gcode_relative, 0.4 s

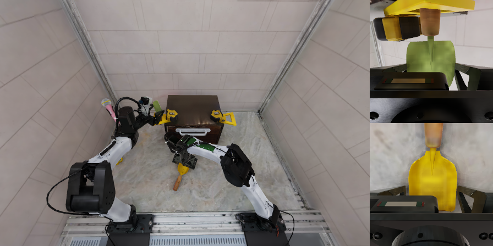R 283 53 21, -1 0 -100, 35 94 -1, 85. L 482 199 298, 80 -60 -8, 60 80 4, 72. Camera -51 60 811, 64 -1 -77, -1 -100 0

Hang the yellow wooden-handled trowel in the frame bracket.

T1 G91 G1 X0.0 Y0.0 Z0.0 A0.0 B0.0 C0.0 S86.6
T2 G91 G1 X-1.5 Y0.2 Z-10.3 A0.0 B0.1 C-0.4 S31.8
